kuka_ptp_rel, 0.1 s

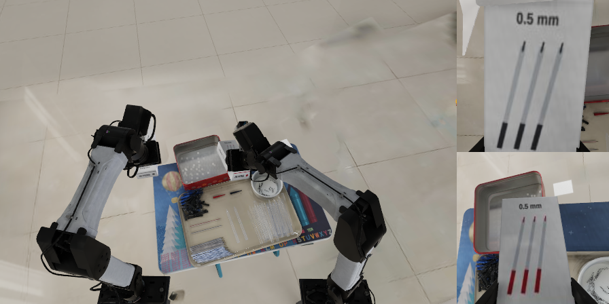R joints 40 104 90 -40 2 28, 369 -2 187, 48 36 -80, 26 -93 -26, 63. L joints -10 87 91 -73 -9 -21, 333 279 239, 37 9 -92, 22 -97 -1, 62. Camera -124 13 966, 56 1 -83, 2 -100 0

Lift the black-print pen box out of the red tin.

R: PTP_REL {A1 1.44, A2 2.53, A3 2.04, A4 0.73, A5 1.96, A6 -0.06}
R: GRIP(23.8)
L: PTP_REL {A1 1.52, A2 -0.78, A3 0.22, A4 -0.69, A5 0.96, A6 2.14}
L: GRIP(20.8)
